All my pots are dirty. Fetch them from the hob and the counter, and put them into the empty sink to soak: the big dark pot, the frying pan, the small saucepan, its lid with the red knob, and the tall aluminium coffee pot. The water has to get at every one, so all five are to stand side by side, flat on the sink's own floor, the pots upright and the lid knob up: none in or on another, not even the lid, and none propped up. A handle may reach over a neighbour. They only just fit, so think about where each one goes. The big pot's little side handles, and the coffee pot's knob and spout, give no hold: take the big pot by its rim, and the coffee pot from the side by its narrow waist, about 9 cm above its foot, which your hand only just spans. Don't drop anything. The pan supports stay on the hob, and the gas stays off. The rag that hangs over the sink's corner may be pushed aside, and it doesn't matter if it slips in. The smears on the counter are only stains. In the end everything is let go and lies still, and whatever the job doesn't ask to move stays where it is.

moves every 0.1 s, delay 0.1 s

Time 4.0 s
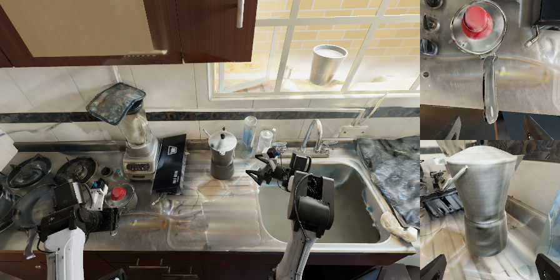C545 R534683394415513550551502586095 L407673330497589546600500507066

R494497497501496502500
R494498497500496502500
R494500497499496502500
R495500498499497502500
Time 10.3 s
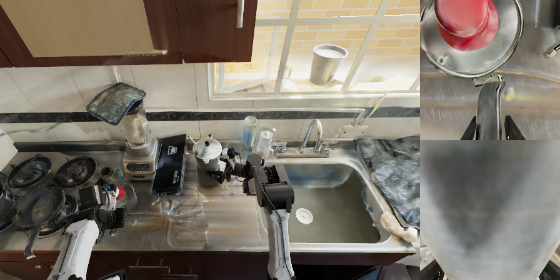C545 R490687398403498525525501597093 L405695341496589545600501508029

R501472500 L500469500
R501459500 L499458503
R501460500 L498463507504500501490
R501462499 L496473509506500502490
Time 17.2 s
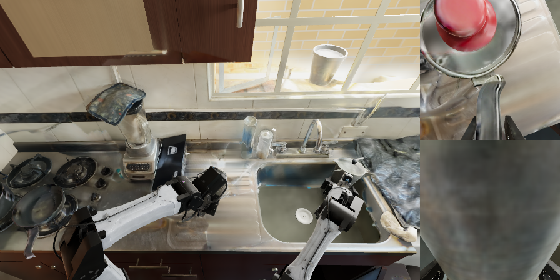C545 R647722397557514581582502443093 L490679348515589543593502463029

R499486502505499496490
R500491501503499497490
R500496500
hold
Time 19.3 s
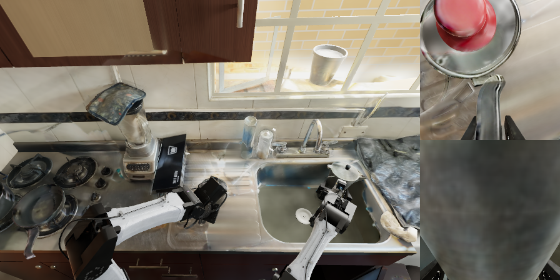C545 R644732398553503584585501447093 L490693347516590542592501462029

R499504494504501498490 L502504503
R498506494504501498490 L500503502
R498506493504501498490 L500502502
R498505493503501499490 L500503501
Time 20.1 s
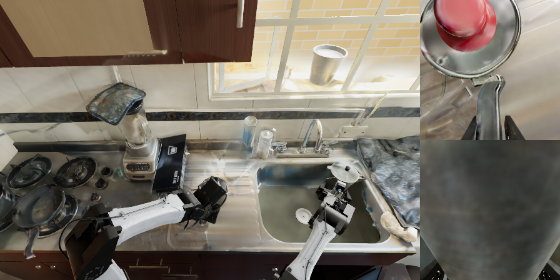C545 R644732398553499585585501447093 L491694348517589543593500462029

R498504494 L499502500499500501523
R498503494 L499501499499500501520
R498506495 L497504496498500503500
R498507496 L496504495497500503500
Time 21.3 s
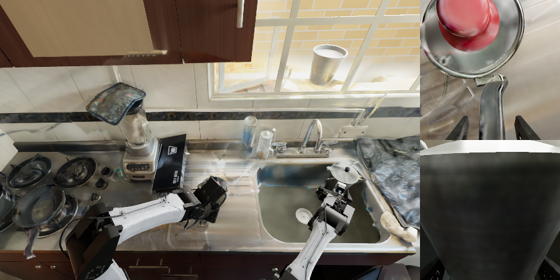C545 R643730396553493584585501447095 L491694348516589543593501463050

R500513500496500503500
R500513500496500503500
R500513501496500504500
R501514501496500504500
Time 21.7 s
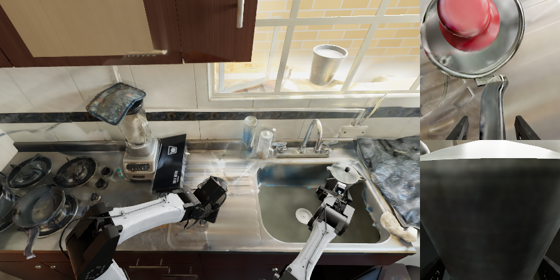C545 R643729396553492584585501447095 L490694348516589543593501463050

R500513501496500504500
R501513501496500504500
R500512501496500504500
R500510501497500503500
R500506501
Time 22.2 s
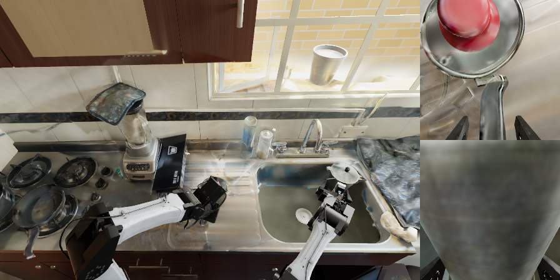C545 R643732396554496584584502446095 L490694348516589543593501463050

R500503500
hold
R500498501
R500497501
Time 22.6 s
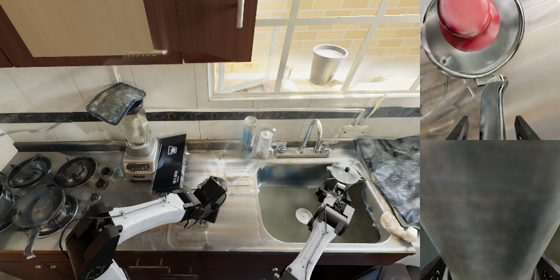C545 R643733396554498584584502446095 L490694348516589543593501463050

R500498501
R500498501
R500498500
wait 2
R496498495499500501500 L501489500
R493497489497501502500 L500477500
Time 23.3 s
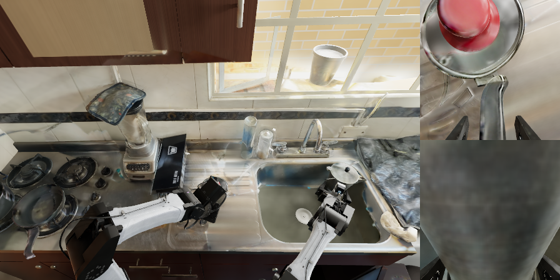C545 R643733396554498584584502446095 L491694348516589543593501463050

R492496486493503504500 L498463499
R496484489491505505500 L493454497
R503469495491506504500 L471453494498497502500
R506464499490507503500 L452453493498494502500
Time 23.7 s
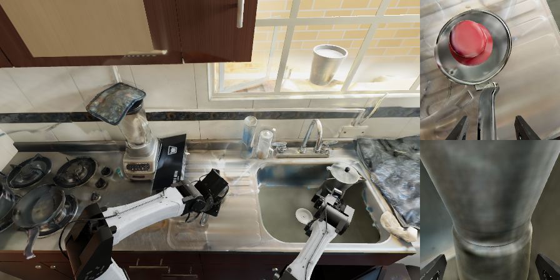C545 R639739390556514582582504443095 L493681350518588545593500463050

R504472498489507505500 L426463492497490504500
R499486497487506507500 L412472492496488505500
R492492495485504509500 L406483490496488505500
R487492493485503510500 L405494485494489506500
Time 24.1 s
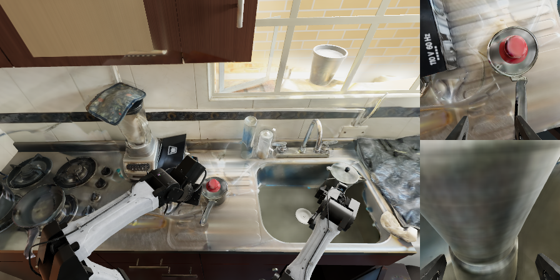C545 R640734388560526576578502438095 L469667353511586549598500478050

R469482490483500511500 L407503481493490506500
R453472488483496512500 L411506480493491505500
R433464487483490511500 L414511478493492503507
R423460487485486509500 L417514477494492502507
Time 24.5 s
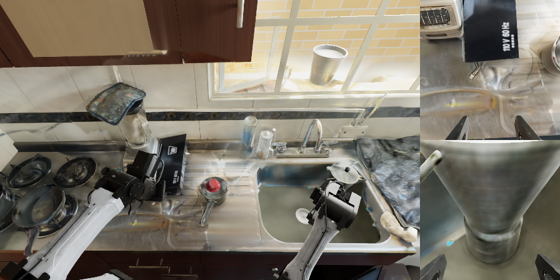C545 R627729384553546571579502439095 L436665351498588548600504498053

R416463485486483508500 L420516475495493501509
R413467484487481507500 L424517474495494501505
R412469483488480506500 L427517474496495500508
R410469483489478506500 L429516475497497500505
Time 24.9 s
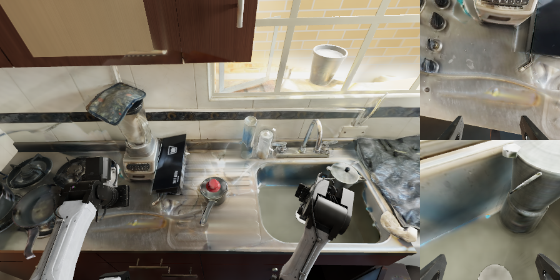C545 R601716380538557573588500453095 L405669344485589543598507519063

R409469482489478505495 L431516475499498500508
R409470481488478505495 L431515477501498500505
R409472479487479505494 L432516477502499500507
R410475476485481504500 L431515477503499500505
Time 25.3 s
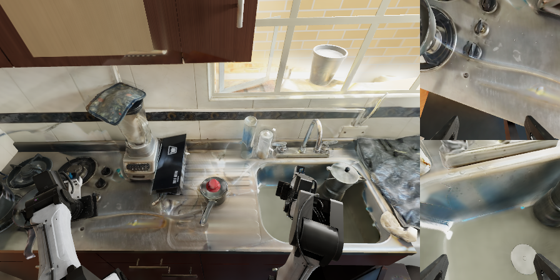C545 R573702379519563576597500476089 L378673334479590537594508534072

R412478474483483504495 L432513477505499501500
R415477475482486503500 L430508478506499503500
R420472479482489502495 L434502482508500505500
R423468480483491500500 L438500484508501506500
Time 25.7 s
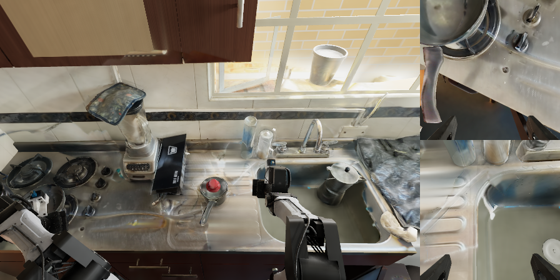C545 R542693377500572569600501498083 L354679322476591534590507544074

R426468477482492499500 L450500488507501506500
R429469474481493498500 L457500490506501505500
R438475472481495497500 L469498495506502504500
R445483469480495496500 L476497497506502503500
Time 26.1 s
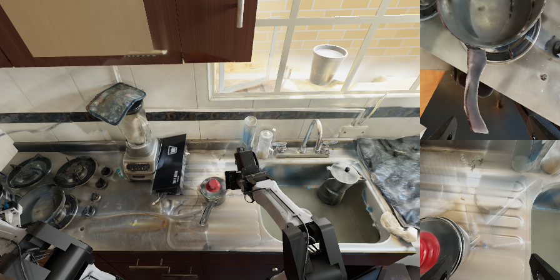C545 R513679376490579560599502513082 L339681317471589535587510547074

R458490468481497495500 L487497500505503502500
R467491470483497495500 L495496503505503501500
R478492475486499495500 L500497505505503500500
R486494479489499496500 L501497505504503500500
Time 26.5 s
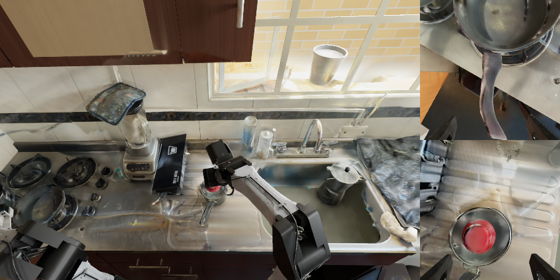C545 R497675370488587548598502520082 L335681316470588536587511547074

R496497483492501496500 L501497504504502500500
R503499486494501497500 L501497504504502500500
R505499490496501498500 L501497503504502500500
R504497492 L500498502
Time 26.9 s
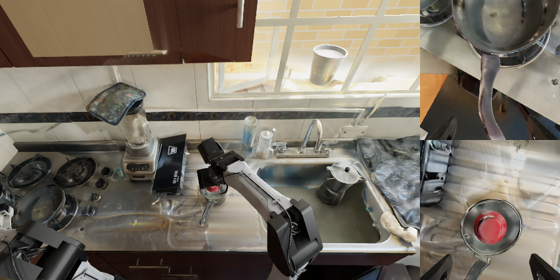C545 R495675368490590542598501520082 L335681316470587538588509546074

R503496494 L500499502
R503496495
R502496496
R501496497
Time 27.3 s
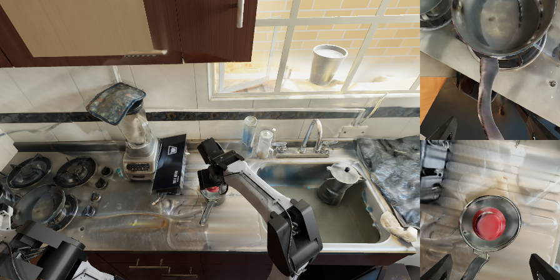C545 R496675367491591541598501520082 L335680317471587540589509546074

R501496498
R500497499
R500497499
R500497500
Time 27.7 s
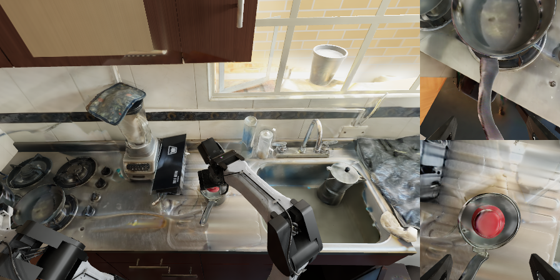C545 R496675366491591540598501520082 L335680317471587540589509546074

R500497500
R500497500
R500497500
R500498500
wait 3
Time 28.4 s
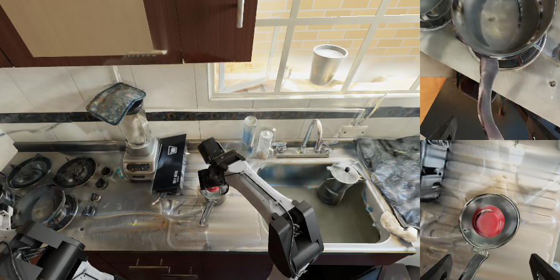C545 R496674366491591541598501520082 L335680317471587540589509546074

hold
R497511504
R495521508
R494533513
R494542517
R494543518
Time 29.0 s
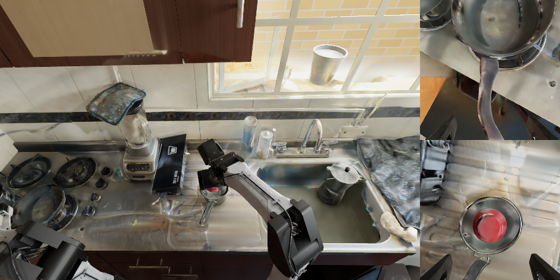C545 R495679368490590542598501520082 L335680317471587540589509546074

R496539517
R497532515
R498528514
R500523510
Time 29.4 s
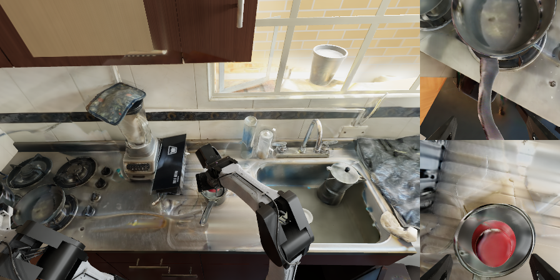C545 R493686372490590543598501520082 L335680317471587540589509546074

R501520506
R502516503
R502516502498499498500
R503516501497499498500
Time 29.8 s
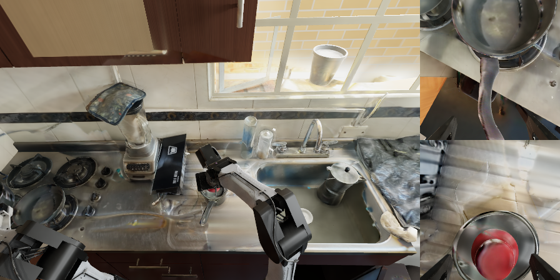C545 R492687374490589544598502520082 L335680317471587540588509546074

R503516500497499498500
R504514499497499498500
R502509499
R500503500
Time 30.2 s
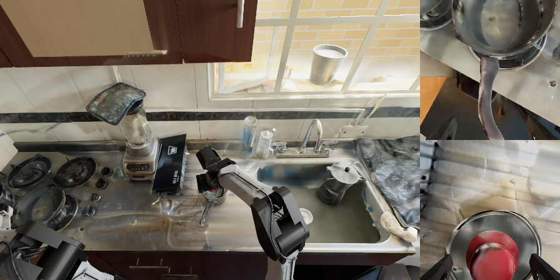C545 R494691374491591541598500520082 L335680317471587540588509546074

hold
hold
hold
hold
R499500500500500501460
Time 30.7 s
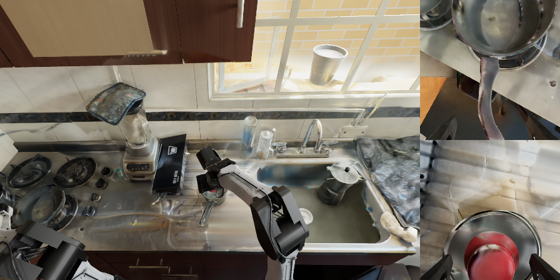C545 R493691374491590542598500521082 L335680317471587540588509546074

R499500500500500501460
R500500500500500500460
R500500500500500500460
R500500499500500500460
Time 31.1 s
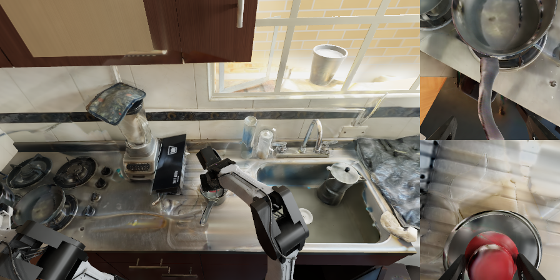C545 R493691374491590542598500521055 L335680317471587540588509546074

R500500499500500500460
R500491500
R500482500
R500469500
R499456501
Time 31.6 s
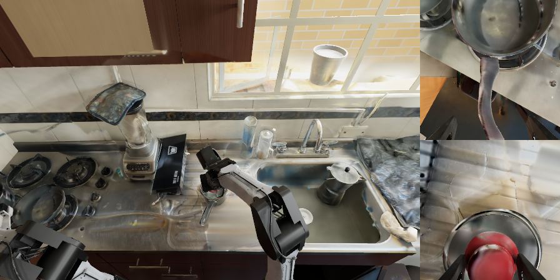C545 R494690373491591540598500521055 L335680317471587540588509546074

R499461502
R500474500
R502486496
R502488497
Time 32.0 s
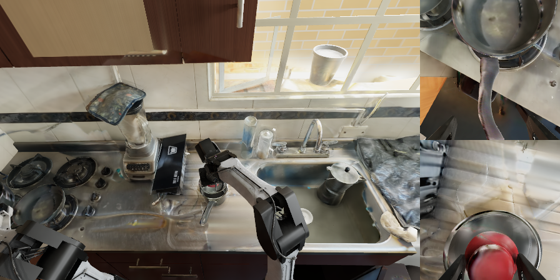C545 R493684374491591540598500521055 L335680317471587540588509546074

R501487499
R500486501
R499486502503501502490
R499486502503501502490
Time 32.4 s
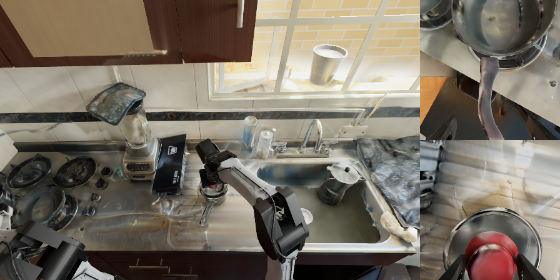C545 R494683373492592539598500521055 L335680317471587540588509546074

R499488502503501502490
R500491501
R500495501
hold
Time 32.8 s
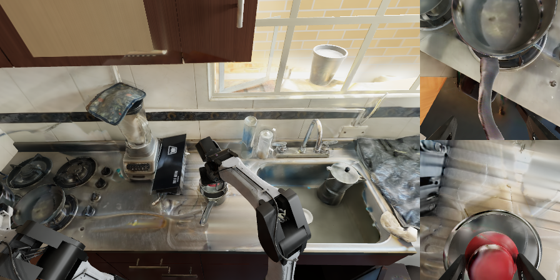C545 R493680374491591541598501521055 L335680317471587540588509546074

hold
hold
R502491501
R503481501500501500490
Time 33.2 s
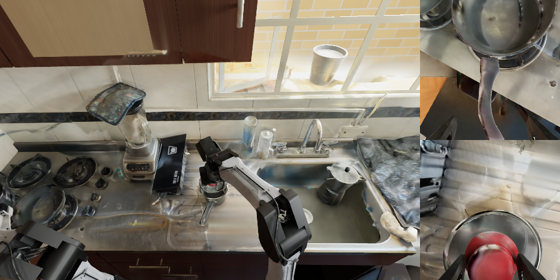C545 R493680374491591541598501520055 L335680317471587540588509546074

R515476502500506500490
R528478501499511499490
R552491500498519499490
R569501500497525498490
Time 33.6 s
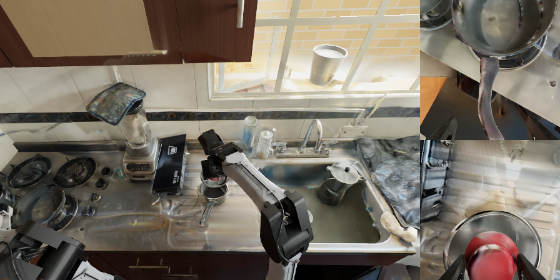C545 R499672376492590543599503512055 L335680317471587540588509546074

R582515502498530498490
R588529501497533497490
R585543502497533498490
R581547506499532498490
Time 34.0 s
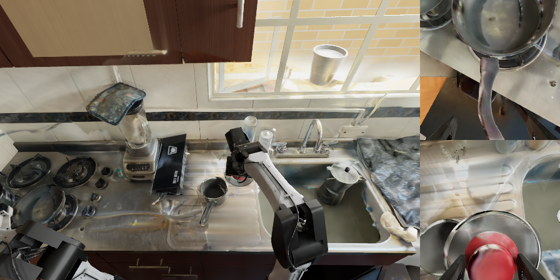C545 R527677376507591540598502478055 L335680317471587540588509546074

R577549508501531499490
R575551509503531498490
R572557502502533498490
R571565493501534498490
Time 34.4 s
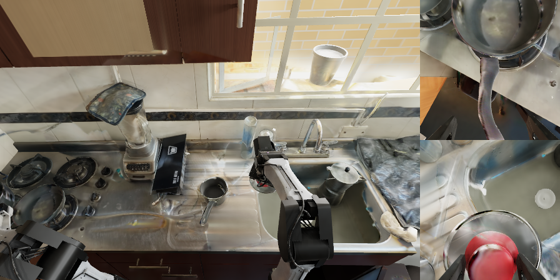C545 R551689376520591537584503446055 L335680317471587540588509546074

R566568478500536498490
R564566468500537498490
R557564458501538498490
R553563452501538498490
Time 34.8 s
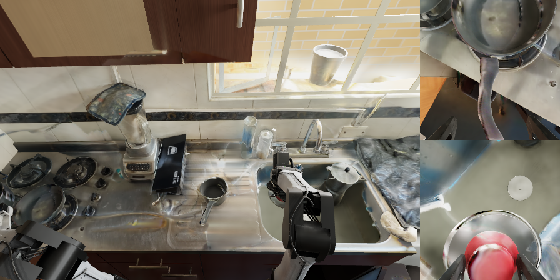C545 R571708366531591526558503419055 L335680317471587540588509546074

R547565449501536497490
R543567450501534497490
R534566460501528496490
R526564469501522496490
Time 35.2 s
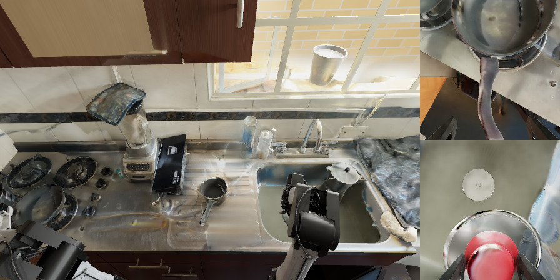C545 R585728350538592512526502404055 L335680317471587540588509546074

R516556483501513496490
R509549490501507496490
R505540493500503496490
R504535492499502496490
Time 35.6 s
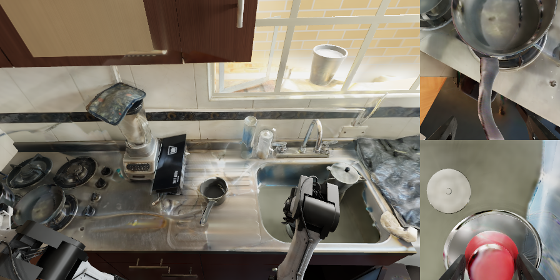C545 R588742349540591511516505401055 L335680317471587540588509546074

R502531489498502497490
R501530487497501497490
R501522486496501498490
R500516485495501498490
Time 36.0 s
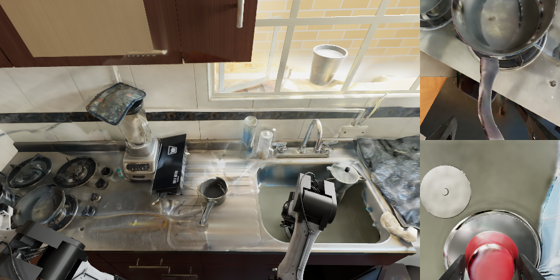C545 R589749350541590513516507401055 L335680317471587540588509546074

R500511485495501498523
R499511484495501498523
R499511483494501498520
R498512482493501499500
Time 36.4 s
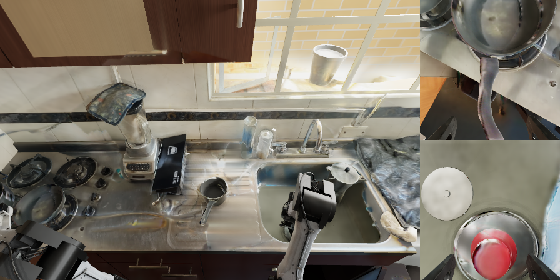C545 R590749351542589514515509402076 L335680317471587540588509546074

R497512481493501500500
R496510483494500501500
R497506488496500501500
R498503495
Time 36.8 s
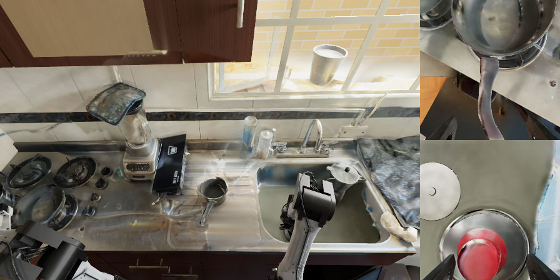C545 R589751347543590510515504401076 L335680317471587540588509546074

R499501498
R499501498
R499501498
R499501498
hold
R499490499
R499478499
R499464500
R500450504
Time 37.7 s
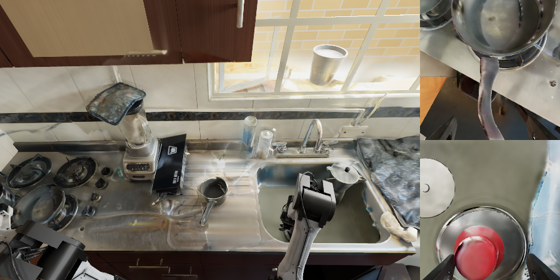C545 R588749345541591507515501401076 L335680317471587540588509546074

R495443520502497499500
R487442530501494498500
R475447549500490498500
R467450561500488498500
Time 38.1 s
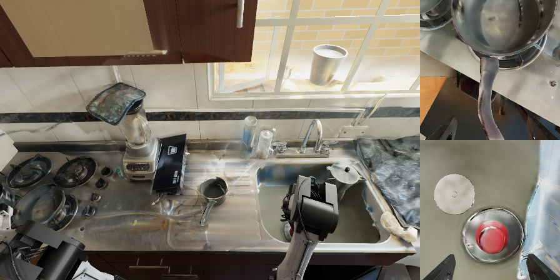C545 R586733354543589512521503402076 L335680317471587540588509546074

R461452563500486498500
R457454558499485498500
R447456538497483499500
R439458521496482499500
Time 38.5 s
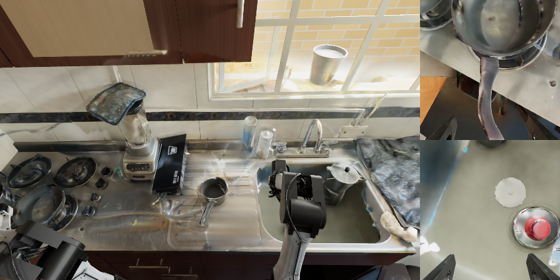C545 R572717377542588523539506408076 L335680317471587540588509546074

R433457496495481499500
R431448484497481500500
R432438475501482500494
R434439468502483501494
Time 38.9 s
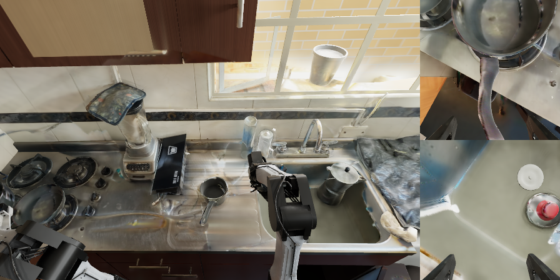C545 R548706376537589527559500419074 L335680317471587540588509546074

R435447460501484501495
R436454455498484500500
R436459452498485500500
R436459453499485500500
